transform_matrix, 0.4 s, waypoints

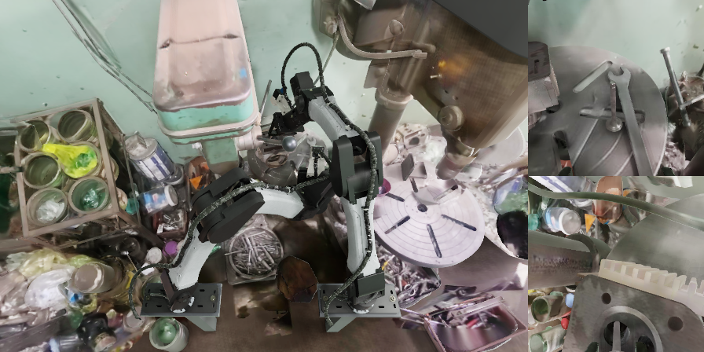R 487 -17 82, 22 57 -79, 44 -78 -45, 22. L 376 -139 47, 93 -7 -36, -8 -100 -1, 49. Camera -184 -11 817, 56 3 -83, 1 -100 -3
right matrix: 0.872 0.437 0.222 0.487 0.245 -0.781 0.575 -0.017 0.424 -0.447 -0.788 0.082; gripper: 0.022
left matrix: 0.354 -0.077 0.932 0.376 -0.037 -0.997 -0.068 -0.139 0.935 -0.011 -0.355 0.047; gripper: 0.049

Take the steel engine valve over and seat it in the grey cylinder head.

right matrix: 0.879 0.420 0.227 0.487 0.233 -0.793 0.563 -0.010 0.416 -0.442 -0.795 0.067; gripper: 0.000
left matrix: 0.354 -0.077 0.932 0.376 -0.038 -0.997 -0.068 -0.140 0.935 -0.011 -0.355 0.047; gripper: 0.050
